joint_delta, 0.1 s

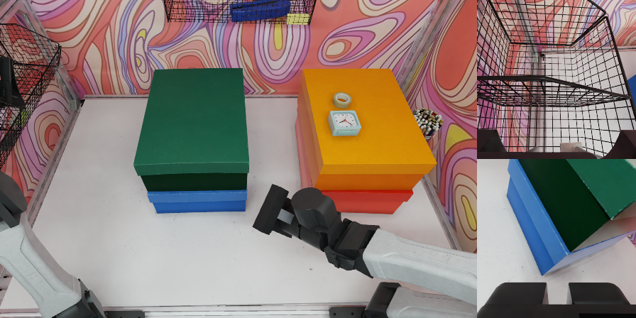R joints 49 64 24 9 6 -29, 237 -89 101, 64 59 -50, 77 -44 46, 0. L joints 32 115 133 -71 21 27, 414 508 286, 67 -1 -74, -4 -100 -2, 45. Camera -110 3 768, 60 -1 -80, -2 -100 1

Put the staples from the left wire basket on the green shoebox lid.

L498507500483508500501
